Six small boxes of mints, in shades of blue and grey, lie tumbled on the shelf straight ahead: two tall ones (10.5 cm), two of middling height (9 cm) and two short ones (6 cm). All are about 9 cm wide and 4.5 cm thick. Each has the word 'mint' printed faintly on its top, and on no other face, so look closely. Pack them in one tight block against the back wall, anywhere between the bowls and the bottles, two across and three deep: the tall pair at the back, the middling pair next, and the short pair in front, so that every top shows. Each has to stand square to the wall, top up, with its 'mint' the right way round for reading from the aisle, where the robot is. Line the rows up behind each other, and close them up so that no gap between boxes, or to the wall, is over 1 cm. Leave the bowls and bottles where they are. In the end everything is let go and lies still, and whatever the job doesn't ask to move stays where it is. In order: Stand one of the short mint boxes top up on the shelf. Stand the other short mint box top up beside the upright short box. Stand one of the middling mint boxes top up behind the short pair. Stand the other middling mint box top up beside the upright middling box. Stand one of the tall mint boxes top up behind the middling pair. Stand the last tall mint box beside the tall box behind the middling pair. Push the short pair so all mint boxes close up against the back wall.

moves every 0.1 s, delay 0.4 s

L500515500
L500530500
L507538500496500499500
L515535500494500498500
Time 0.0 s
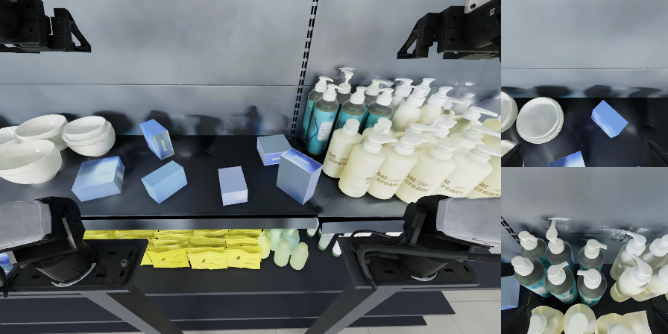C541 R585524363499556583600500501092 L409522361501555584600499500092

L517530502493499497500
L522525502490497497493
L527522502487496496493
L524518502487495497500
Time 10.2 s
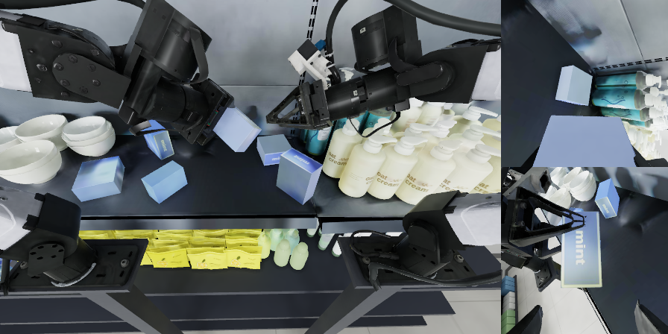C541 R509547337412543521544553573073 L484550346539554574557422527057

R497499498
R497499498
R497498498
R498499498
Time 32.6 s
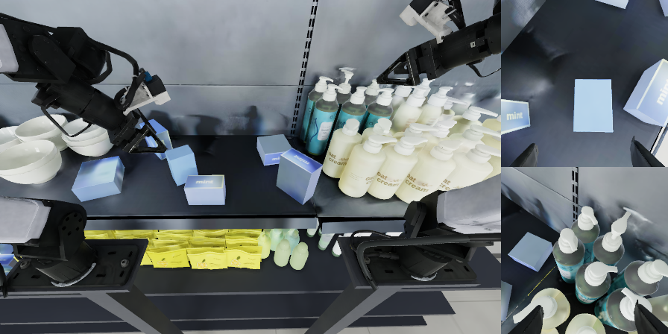C541 R575535365458560568583495556071 L444569347551578535555502416071

R511518482490516504500 L503499499501502497500
R510517482490515504500 L502500498
R510516481490515503500 L502500498
R508513487492511502500 L502500499
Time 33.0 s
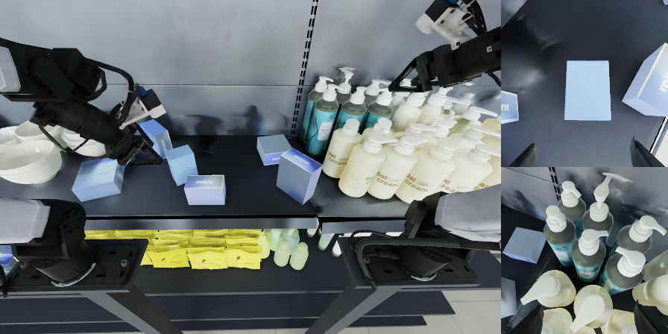C541 R580538357471566570593501537071 L443573346553577535554501416071

R507513489493510502500
R506512489494509503500
R505510488494509502500
R505510488494509502500
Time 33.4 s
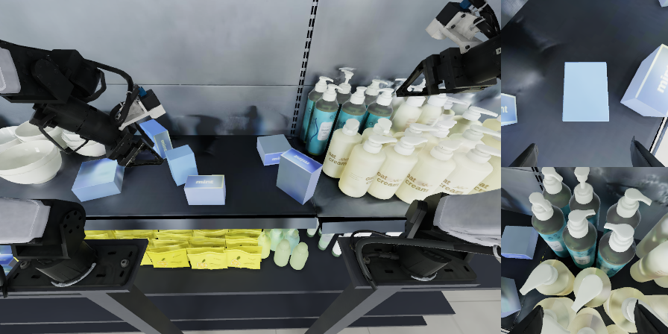C541 R583539353479570569597504525071 L444573345555576534553500415071

R505509489494509502500
R506508489495509502500
R505507491496508502500
R503506494497505502500
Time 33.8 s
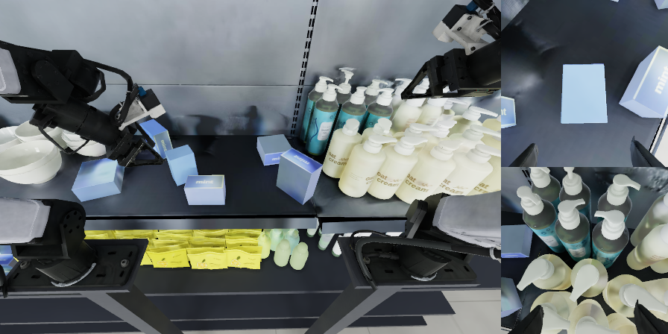C541 R584540350484572567598506518071 L444573345556576534552500415071

R501507496497503501500
R501507497497502501500
R501507497498502501500
R500506498498501502500
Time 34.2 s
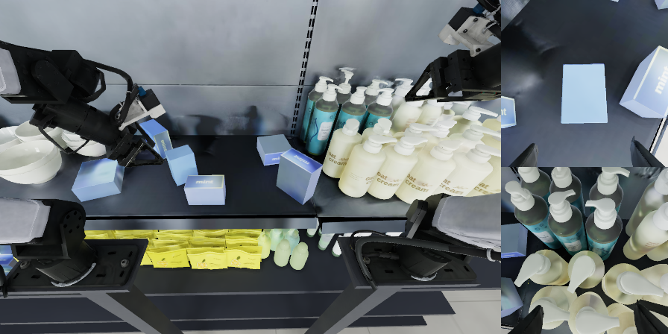C541 R585540348487573567599507511071 L444573345556576534552500415071

R499506498
R499506498
R499506499
R500504499
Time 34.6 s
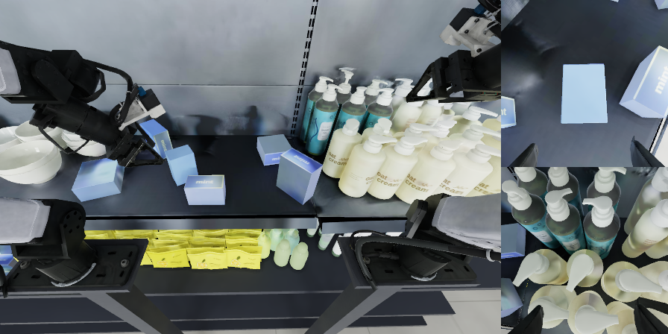C541 R586540348488574566599507510071 L444573345556576534552500415071

hold
hold
hold
hold
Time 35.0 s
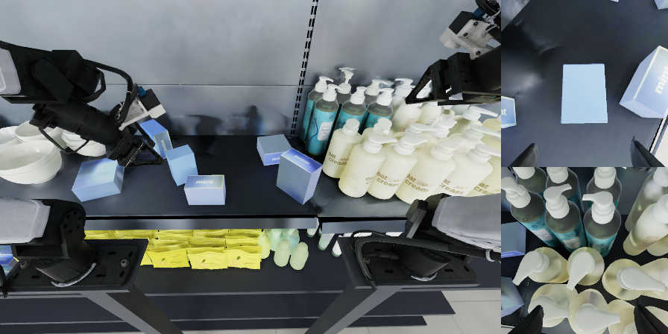C541 R586541347488575565599508509071 L444573345556576534552500415071

L506513499497500501500
L512526499495501502500
L516531499494500502500
L516529501494499502500
L514523503496498501500
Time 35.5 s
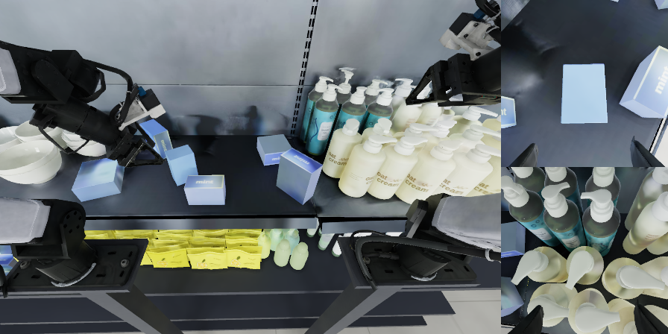C541 R586542347488575565599509508071 L444574346556575535552501415071

L513522503496498501500
L511517501496498501500
L509513501497499501500
L506508500
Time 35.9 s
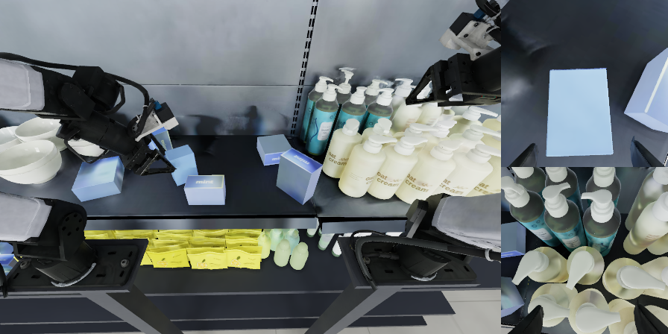C541 R586541347488575565599509509071 L449583348555577533551500414071

L504505498
L503503498498499501463
L502502498499500501463
L502502499499500501483
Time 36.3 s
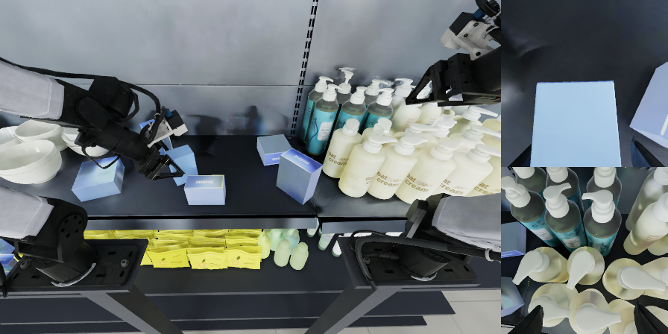C541 R586541347487575565599509509071 L452587349555577532551499414071

L502502498499500501491
L502502498499500501491
L502502498499500500491
R493501506500494501500 L500487502500500500490
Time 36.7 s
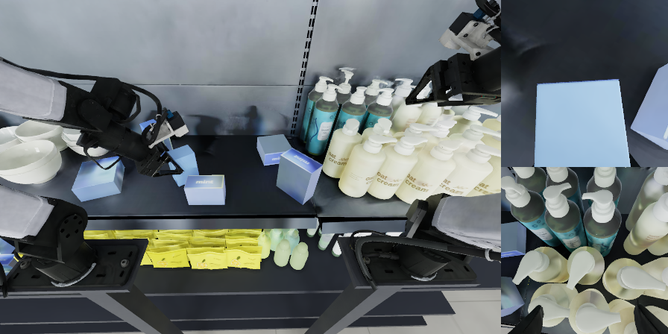C541 R586541347487575565599509509071 L452587349555577532552499415044

R486502512500487502500 L499473506502499499490
R485501513501486502500 L499466510504499499490
R482497516502483502500 L511458518509501493490
R479492518504481501500 L522451524512504488490
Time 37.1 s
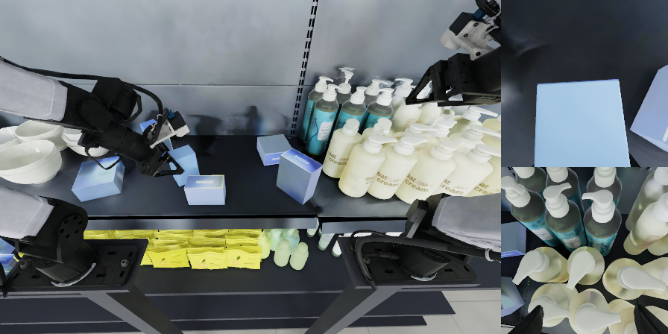C541 R586541347487574566599509509071 L452587349554578532552499415044

R480488518506482500500 L526454520511505487490
R478482520508481500500 L533453518511508484490
R476479522509479500500 L536453516511509481490
R479480520509482500500 L532457515510508483490
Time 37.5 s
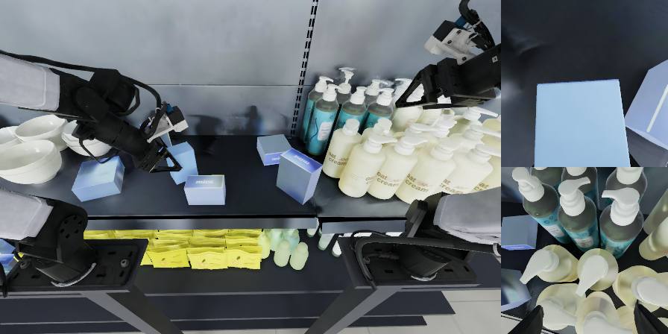C541 R581545351474576559596515524071 L453582349555578531552497415044

R477481520510481501500 L534458512508510482490
R474480521511480501500 L536457511508511481490
R477481519510482501500 L531460510507510483490
R475482518511482501500 L531458508507511482490
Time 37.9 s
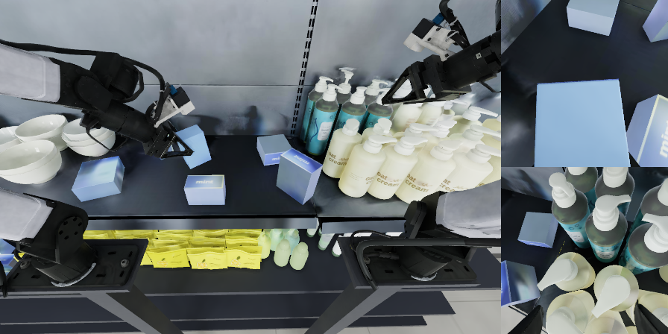C541 R575544355462574555590516539071 L461574353565568534547499412044

R472482518512480501500 L534455508508512481490
R475483516511483501500 L529458507507510484490
R473484514511481502500 L529456505507511483490
R468483513512479502500 L530453506508512482490
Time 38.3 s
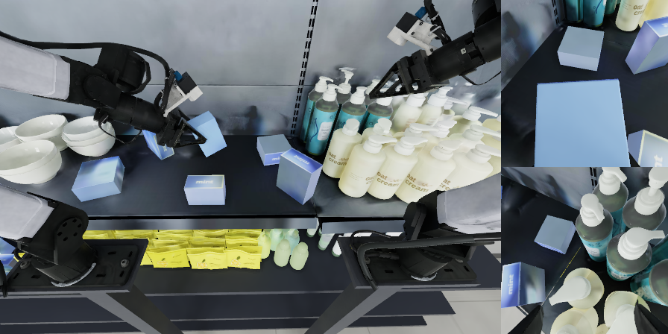C541 R568542360450570551580516557071 L471566356578554531538497408044

R474484512510483502500 L524460504506511486490
R472484510511482503500 L514470500503508491490
R468484509512479503500 L507476500503505494490
R460486508513475504500 L505477502504503495490
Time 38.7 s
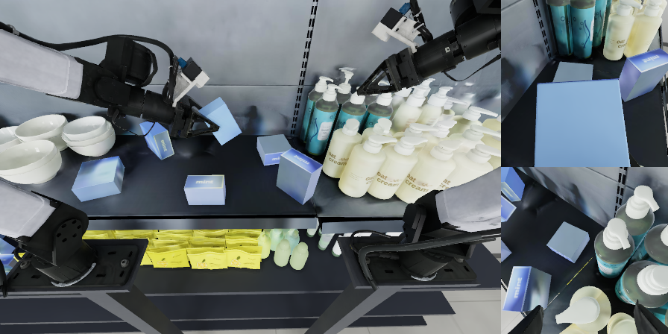C541 R559541363439566544568514572071 L480558358588539527529500404044

R457488506514474505500 L504478503505503495490
R455490504514474506500 L504478504505503496490
R453491503513474506500 L503479504505503496490
R466490503511482505500 L502483503504502497490
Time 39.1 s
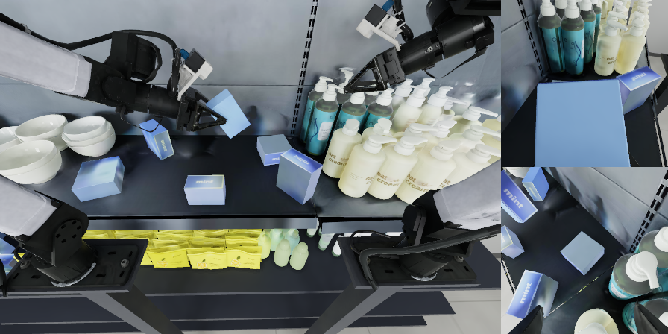C541 R552540365430562537554512583071 L483556357591535523525497403044

R465492502510483505500 L501490502503501498490
R461493501509481505500 L500494501
R463496500507483504500 L499496502
R463498501506483503500 L499497501
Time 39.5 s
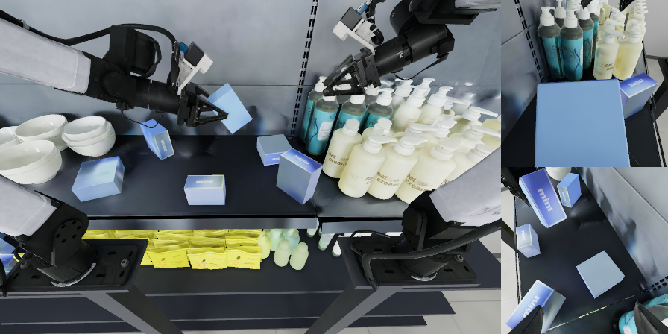C541 R537542365419555520528506596071 L484551358592532521523498403044

R460497501506482503500 L500497501
R461497501506482503500 L500498501
R461501500504483502500 L499498501
R462501500504484501500
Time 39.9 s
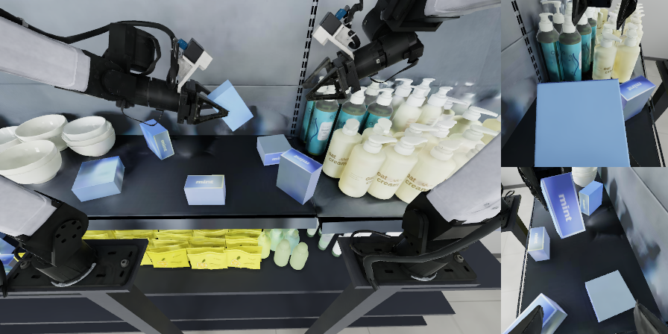C541 R527543364415552508512503599071 L484551358593531521522499402044

R463502499503485500500
R470501500503488500500
R475501500503491500500
R479501500503493500500
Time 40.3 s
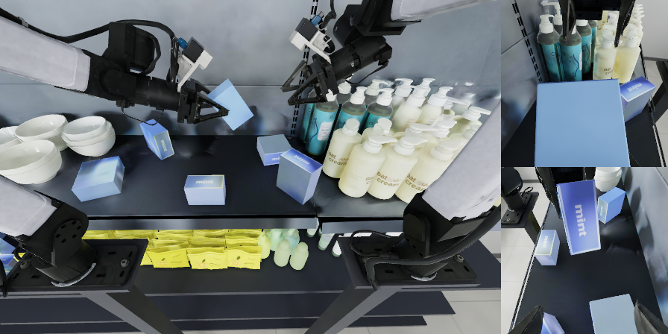C541 R517546364414552495496502600071 L484550358593531521522499402044

R481501500502495500500
R483500501502496500500
R484499502503496500500
R484499503503497500500
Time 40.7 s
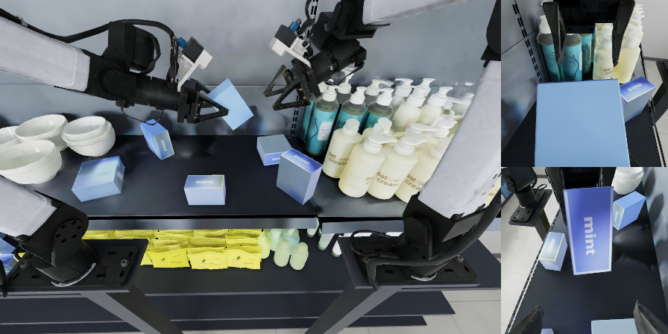C541 R508549362416552484483503599071 L484550358593530521522500402044

R485499504503497500500
R485500504503497500500
R486499504503498500500
R489498504503499500500
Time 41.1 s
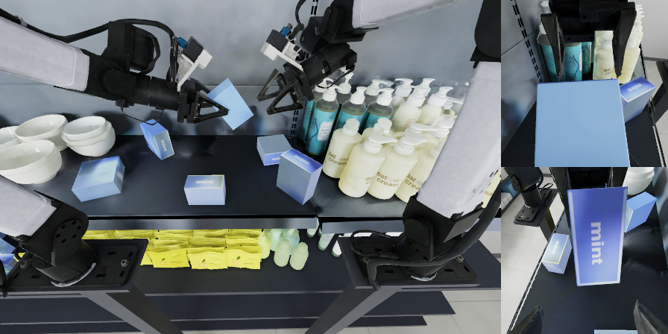C541 R505550361417552480479504598072 L484550358593530521522500402044

R491497504
R493497504
R493497504
R493497503
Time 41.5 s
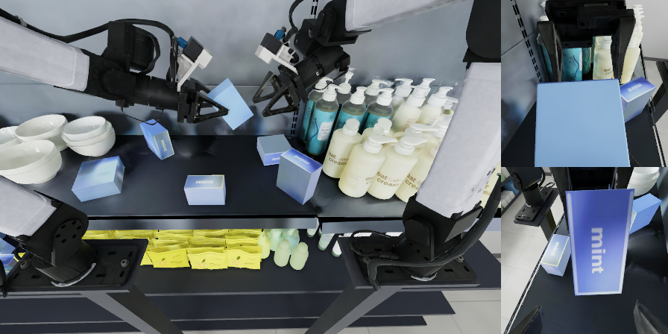C541 R502551361417552479477503597072 L484550358593530521522500402044

R493497503
R494497503
R497498503
R499499502
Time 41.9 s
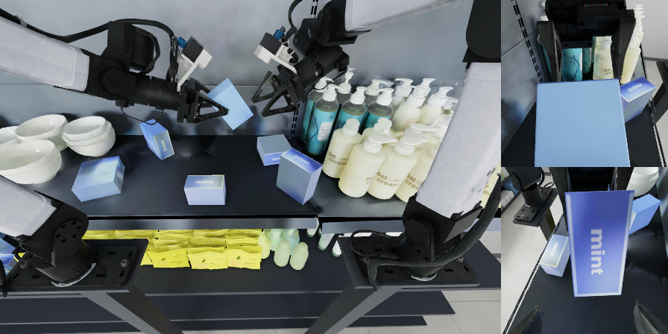C541 R502551361417553479477503597072 L484550358593530521522500403044

hold
hold
hold
hold
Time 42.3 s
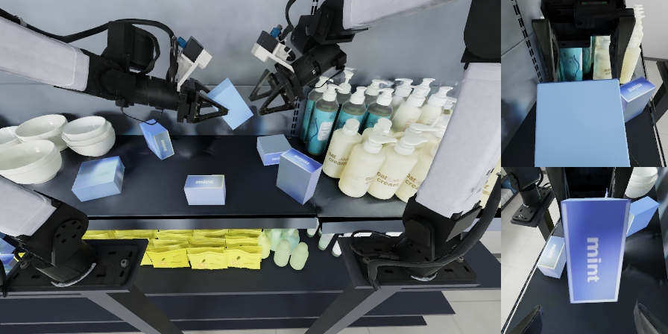C541 R501551362418553480477501597072 L484550358593530521522500403044

R487502499499496499500
R475505499498492498500
R475515492496493497500
R483523487495496497500
R490517489497499498500
R494514488496500498500
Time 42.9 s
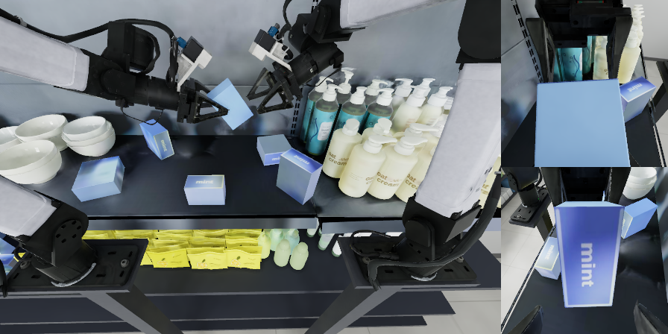C541 R497551363419553477474502596072 L484550358593530521522500403044

R498511491496501498500
R502509492496501498500
R504508493497501498464
R504507494497500498464
